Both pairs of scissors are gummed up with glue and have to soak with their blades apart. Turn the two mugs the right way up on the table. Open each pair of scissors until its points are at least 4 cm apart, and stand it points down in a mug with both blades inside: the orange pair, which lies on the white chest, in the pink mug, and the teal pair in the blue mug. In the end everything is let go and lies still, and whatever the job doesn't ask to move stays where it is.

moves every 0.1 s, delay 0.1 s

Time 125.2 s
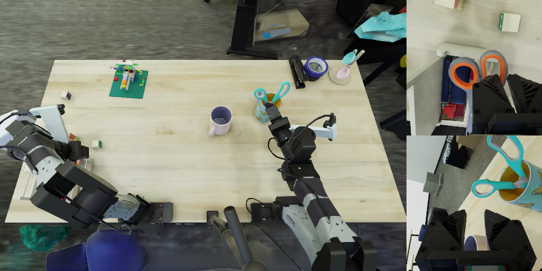C570 R563673344481523596548587489027 L393693305494598517598503518011

L569502517494463492490
L568517516494461489490
L561524520497461489490
L556524528500461491490
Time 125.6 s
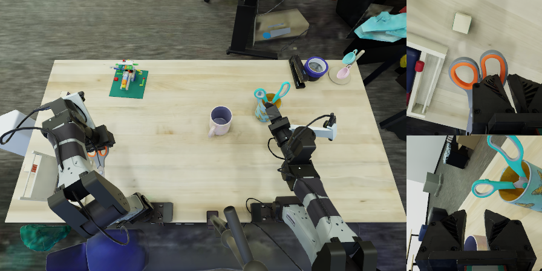C570 R563673344481523596548587489027 L420695314499599510589496545011

L550527533502465492490
L547529536503469492490
L532530526499477494490
L519530516496485496490
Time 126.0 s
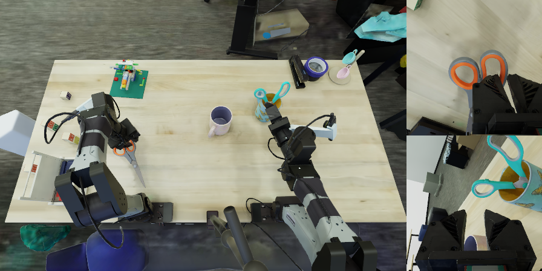C570 R563673344481523596548587489027 L436704321505600508576491564011

L506525507494491498490
L500520500493494499490
L498513498494497500490
L498509498495498501490
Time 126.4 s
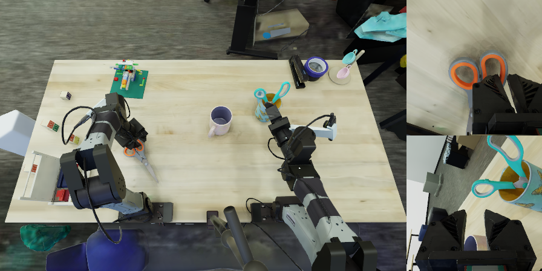C570 R563673344481523596548587489027 L440712322509600502569492572011

L498507498496499501490
L498507497496499501490
L498505497496500501490
L498503497497500501490
